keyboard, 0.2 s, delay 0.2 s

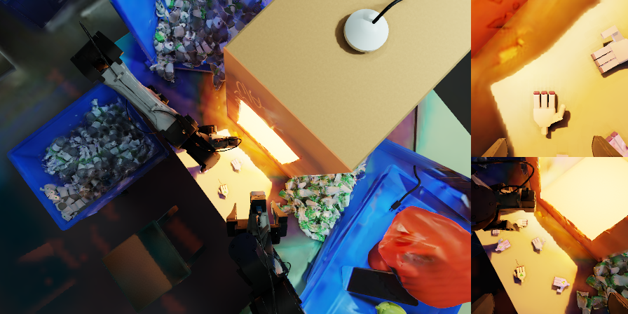R 48 683 -74, -3 73 69, 100 -1 5, 92. L -74 919 109, 34 94 2, 3 1 -100, 68. Camera 974, 0 100 7, 100 0 0

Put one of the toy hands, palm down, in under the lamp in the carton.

L> x1
